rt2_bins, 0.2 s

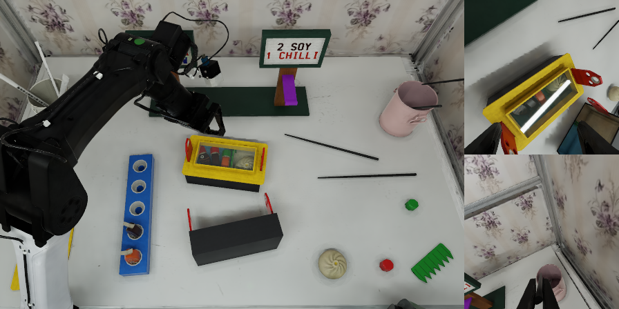R 359 -450 344, 95 -25 -19, -30 -90 -31, 5. L 406 48 136, -1 -51 -86, -56 -71 43, 80. Camera 8 -9 717, 49 0 -87, 0 -100 0

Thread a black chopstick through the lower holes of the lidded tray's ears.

0 114 158 133 172 137 145 255 128 128 128 128 128 128 10
